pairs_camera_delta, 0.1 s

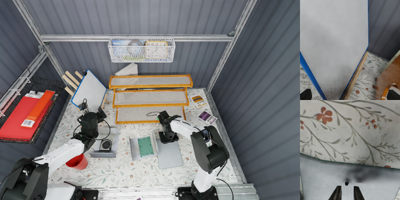R 105 260 893, -3 62 79, 98 -15 16, 16. L -338 67 832, -32 -53 79, 90 -42 9, 92. Camera 880, 1 -64 -77

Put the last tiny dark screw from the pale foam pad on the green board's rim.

R: position x=-2 y=+6 z=+8 rotation rx=-1.8 ry=+0.7 rz=-0.6 grip=+1 | L: position x=+0 y=+0 z=+0
